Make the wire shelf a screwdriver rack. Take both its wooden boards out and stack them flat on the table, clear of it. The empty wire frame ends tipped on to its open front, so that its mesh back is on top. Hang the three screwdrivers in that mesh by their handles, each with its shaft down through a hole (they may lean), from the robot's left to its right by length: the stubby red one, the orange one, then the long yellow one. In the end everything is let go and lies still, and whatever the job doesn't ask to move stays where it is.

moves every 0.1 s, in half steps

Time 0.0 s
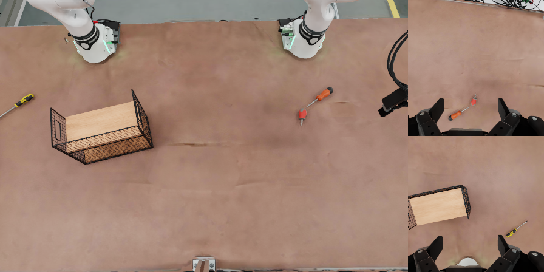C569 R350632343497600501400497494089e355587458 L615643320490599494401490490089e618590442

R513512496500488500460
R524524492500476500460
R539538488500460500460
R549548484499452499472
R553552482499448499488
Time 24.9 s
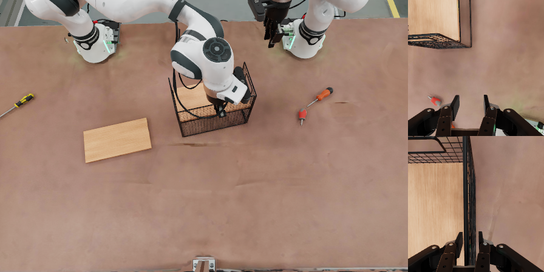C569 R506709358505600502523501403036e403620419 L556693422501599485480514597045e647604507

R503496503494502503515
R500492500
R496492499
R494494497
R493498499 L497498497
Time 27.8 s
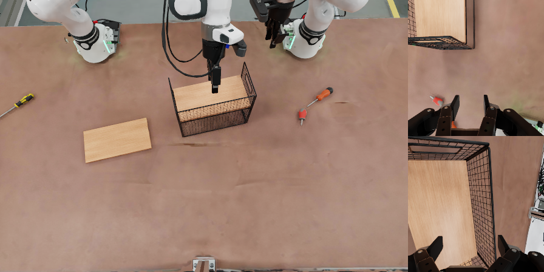C569 R501692371498587452511452413089e394600441 L556689418500599487478512597045e646603506

R484502526470504496500 L499448426508502497500
R486504526470506496500 L497446419511502497500
R493502521479504496500 L495462436510502496500
R492504526477504498500 L489464434510502496500
R488500524473504499500 L485464430510502496500
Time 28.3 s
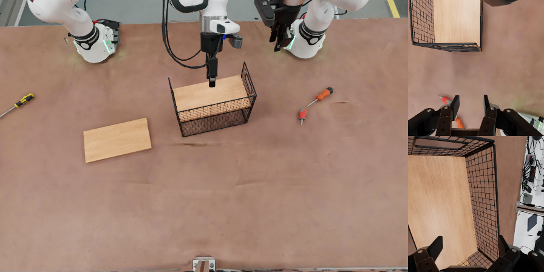C569 R499694375497577436508436423089e393598445 L556679406498600492477507597045e639597500

R484502529470506499500 L482458418510502496500
R482504536469508501500 L470462410510502496500
R482506539469508501500 L457470406508502494500
R484506537466508501500 L446478406508504494500
R485508536466508501500 L433492411508504494500
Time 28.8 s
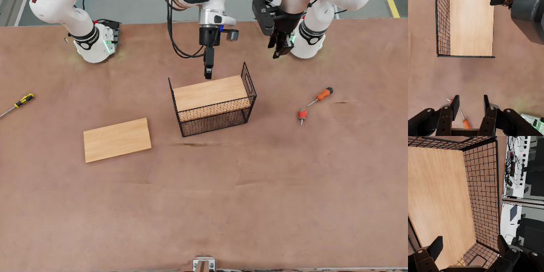C569 R495695382493562422504422438089e395598449 L551672392497600496476503597045e630590488

R486514534466508501500 L425500414508504494500
R489520534468508502500 L422508417507504496500
R498520523479504502500 L442508439506504494500
R500524523479504502500 L438514443503502494500
R499524521476506502500 L431516445
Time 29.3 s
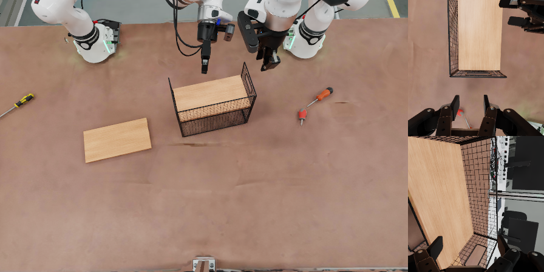C569 R493696388490548413502412452089e397599453 L541672381498600500476499597045e620587473

R495524528470508502500 L420518442
R499524524479506502500 L433518455
R501528528476504502500 L427524452
R501526528473506502500 L421528449
R498528531470508502500 L411528442
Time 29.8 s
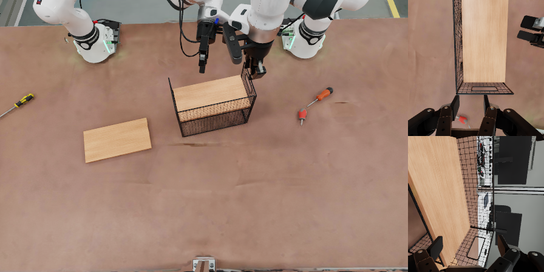C569 R489698393485531406500405469089e404603455 L530674373499600501478499597045e611587461

R503526525479506502500 L426524453
R505528527477504503500 L420528451
R506524525475506503500 L416528449
R503524525473508502500 L413528449
R508526524477506503500 L420526456
